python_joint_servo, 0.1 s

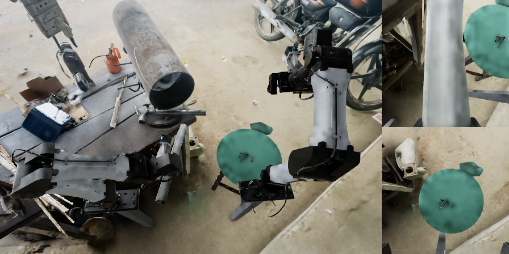R joints -13 77 97 -84 -7 -11, 274 -354 301, 45 2 -89, -1 -100 -3, 95. L joints -79 71 33 -23 -27 -58, 127 58 72, 53 -33 -78, -30 -93 19, 37. Camera -194 -8 848, 52 -2 -85, -7 -100 -2
right.servo_j([-0.234, 1.344, 1.688, -1.468, -0.122, -0.192])
right.gripper.move(0.095)
left.servo_j([-1.387, 1.233, 0.567, -0.405, -0.480, -1.021])
left.gripper.move(0.037)

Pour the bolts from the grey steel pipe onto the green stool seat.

left.servo_j([-1.295, 1.069, 0.597, -0.732, -0.582, -1.127])
left.gripper.move(0.000)
